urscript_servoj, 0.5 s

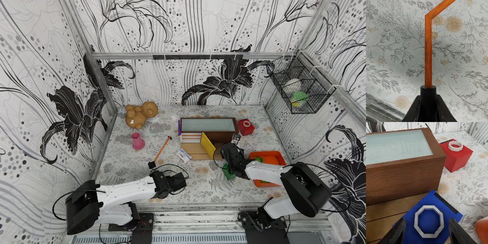R joints 34 84 31 10 40 31, 339 -211 95, 83 -23 -51, -27 -96 0, 58. L joints -65 70 39 -59 -28 -89, 147 189 79, 44 22 -87, 41 -91 -2, 17. Camera -146 69 908, 64 -1 -77, -2 -100 0
servoj([0.5891, 1.4579, 0.5417, 0.1676, 0.7061, 0.5447]) # right
rq_move(88) # right
servoj([-1.1389, 1.2143, 0.6759, -1.0372, -0.4904, -1.5456]) # left
rq_move(207) # left

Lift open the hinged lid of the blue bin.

servoj([0.5432, 1.5283, 0.5440, 0.2457, 0.6601, 0.5060]) # right
rq_move(86) # right
rq_move(255) # left
